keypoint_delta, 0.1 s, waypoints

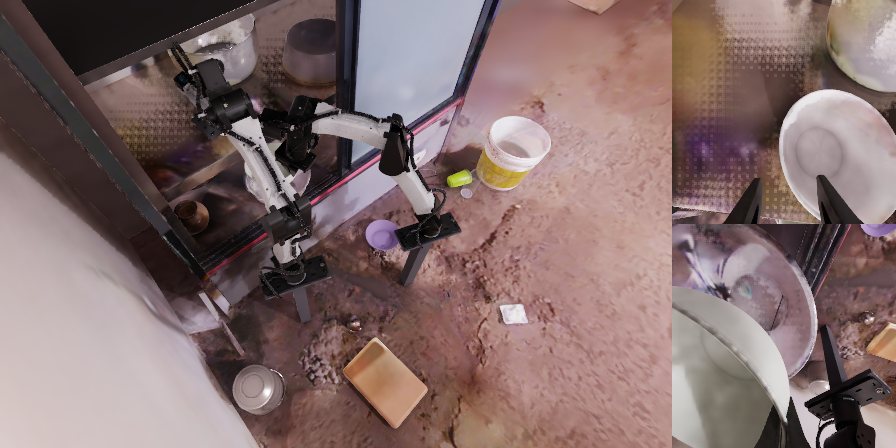R -128 855 681, -18 98 5, 86 18 -48, 3. L -315 651 687, -49 67 56, 63 -18 76, 41. Camera 1488, 0 86 51, 100 0 0

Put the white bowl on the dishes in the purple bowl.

R494510503508501508500499512 L500499500503501502498502495
